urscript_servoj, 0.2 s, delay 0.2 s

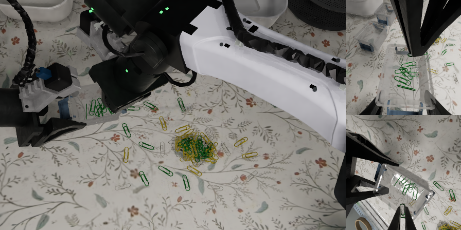R joints 49 114 95 -53 -19 16, 253 70 112, -6 44 -90, 58 -72 -39, 7. L joints -11 79 33 -12 47 49, 251 130 75, 21 -78 -59, -96 -27 1, 56. Camera 3 3 704, 36 -5 -93, -1 -100 5
servoj([0.8614, 1.9811, 1.6527, -0.9232, -0.3395, 0.2783]) # right
rq_move(237) # right
servoj([-0.2004, 1.3718, 0.5683, -0.2152, 0.8177, 0.8548]) # left
rq_move(103) # left

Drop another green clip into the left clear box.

servoj([0.8623, 1.9508, 1.6689, -0.8858, -0.3468, 0.2944]) # right
rq_move(255) # right
rq_move(216) # left
